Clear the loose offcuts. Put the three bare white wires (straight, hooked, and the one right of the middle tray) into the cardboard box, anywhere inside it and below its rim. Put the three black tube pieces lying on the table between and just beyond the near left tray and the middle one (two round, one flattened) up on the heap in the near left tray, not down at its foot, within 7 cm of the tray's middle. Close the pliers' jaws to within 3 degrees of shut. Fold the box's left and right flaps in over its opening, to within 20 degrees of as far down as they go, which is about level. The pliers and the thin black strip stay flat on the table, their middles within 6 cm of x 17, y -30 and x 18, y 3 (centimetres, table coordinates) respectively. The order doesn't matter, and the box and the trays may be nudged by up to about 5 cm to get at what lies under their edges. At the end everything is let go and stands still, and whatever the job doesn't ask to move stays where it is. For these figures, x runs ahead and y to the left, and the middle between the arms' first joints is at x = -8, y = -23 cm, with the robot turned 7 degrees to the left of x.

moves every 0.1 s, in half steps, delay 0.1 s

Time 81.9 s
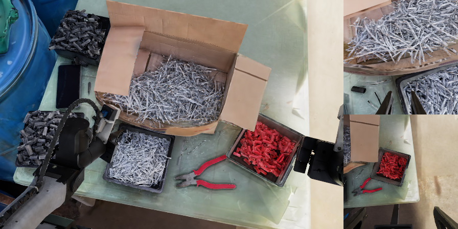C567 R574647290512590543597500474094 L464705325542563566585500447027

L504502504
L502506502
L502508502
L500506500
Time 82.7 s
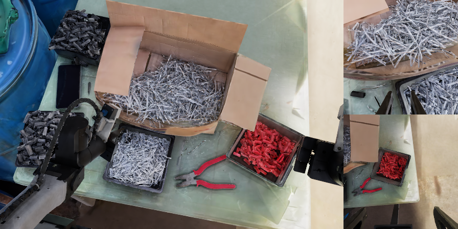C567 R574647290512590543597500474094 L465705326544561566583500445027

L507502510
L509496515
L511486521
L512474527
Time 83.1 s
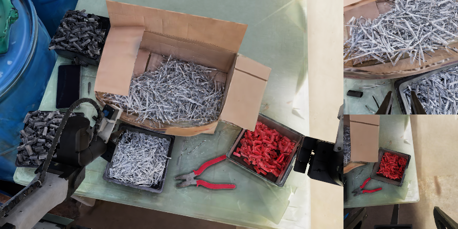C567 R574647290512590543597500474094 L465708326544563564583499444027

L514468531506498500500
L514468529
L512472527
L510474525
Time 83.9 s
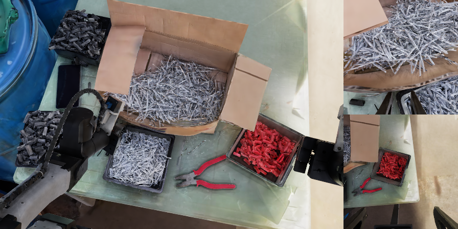C567 R574647290512590543597500474094 L467705330543564563583499444027

L525470547508498498500
L523468541510498497500
L525464543512498495500
L523462543514498495500
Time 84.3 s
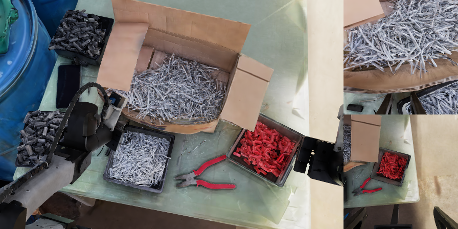C567 R574647290512590543597500474094 L468707332542567561583498445027

L523458547514498495500
L523454551516498495500
L525452551516500495500
L527450552518500495500
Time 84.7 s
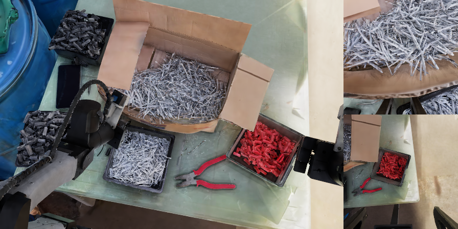C567 R574647290512590543597500474094 L469708334542568560584497445027

L527448548520500495500
L525446545520500495500
L525446543522500493500
L525444541522500493500
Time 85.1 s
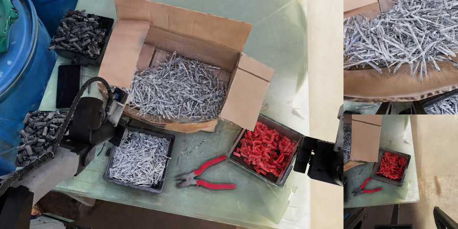C567 R574647290512590543597500474094 L469709335541569560584497446027

L525444541522500493500
L525444541522502493500
L522446539520502493500
L522446537520502493500
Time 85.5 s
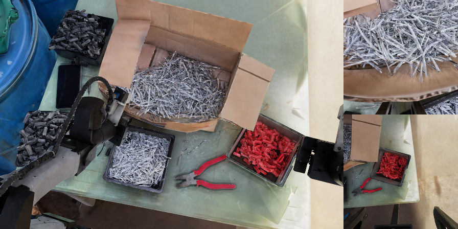C567 R574647290512590543597500474094 L469708336540569560584498446027

L522446537520502493500
L522446537520502493500
L520448535520504493500
L520452531520504493500
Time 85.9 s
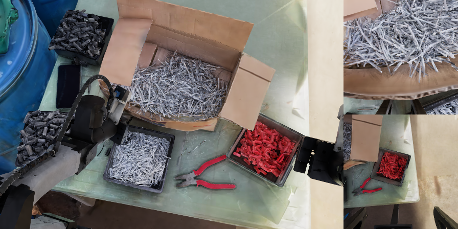C567 R574647290512590543597500474094 L470708337540569561585498447027

L518456527518504493500
L515464519516504493500
L511478511510504495500
L504492500
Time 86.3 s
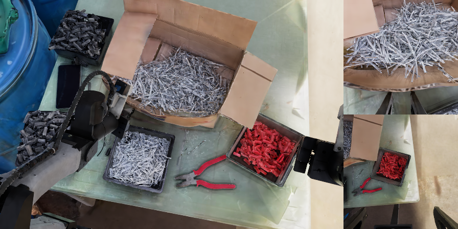C567 R574647290512590543597500474094 L472702341542563565584500446027

L502500494
L500504494
L500504494
L500504492
L488504475
L479506457
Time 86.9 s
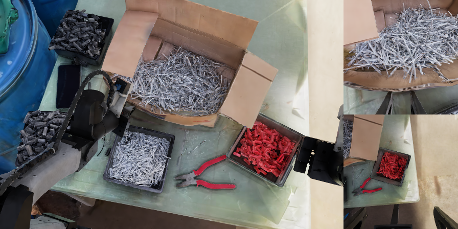C567 R574647290512590543597500474094 L473701341543561566584500445027

L466516440494498502500
L451552419482494507500
L439590412465484518500
L427602418456474527500
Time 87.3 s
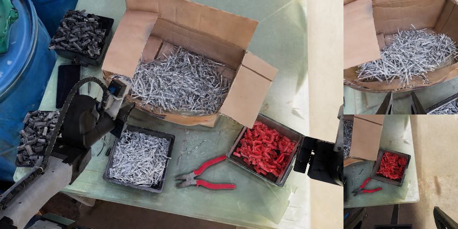C567 R574647290512590543597500474094 L473689337550548572581504441027

L417608425448462533500
L424616434446464533500
L434620442448470529500
L426616440446462531500
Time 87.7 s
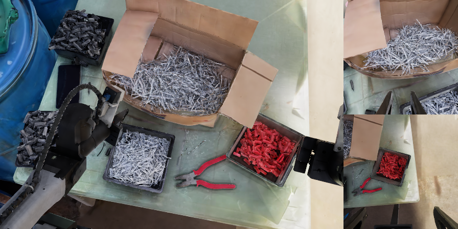C567 R574647290512590543597500474094 L469689333543552574584506447027

L418608439444454535500
L410602433442446540500
L402598434440440542500
L396600430439436544500
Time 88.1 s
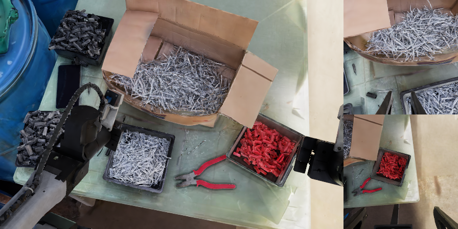C567 R574647290512590543597500474094 L466693330530563571590507456027

L404598434446448539500
L404604430444448539500
L399604426442446542500
L401602424440444542500
